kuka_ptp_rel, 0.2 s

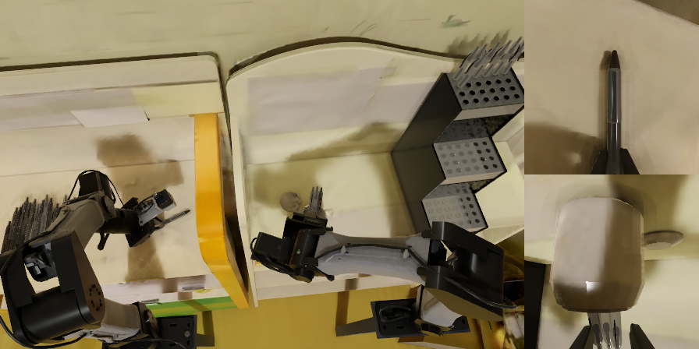R joints 68 100 59 -44 55 -97, 238 -77 83, 77 -27 -57, 31 95 -2, 30. L joints 16 91 43 -37 31 80, 261 301 15, 20 -46 -86, -91 -42 2, 10. Camera -37 50 876, 44 -2 -90, -7 -100 -1

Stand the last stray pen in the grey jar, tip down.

R: PTP_REL {A1 1.54, A2 -3.10, A3 -0.92, A4 -0.01, A5 -0.19, A6 -0.03}
R: GRIP(29.5)
L: PTP_REL {A1 -0.15, A2 -2.33, A3 -0.68, A4 -0.01, A5 -0.35, A6 -0.13}
L: GRIP(0.0)
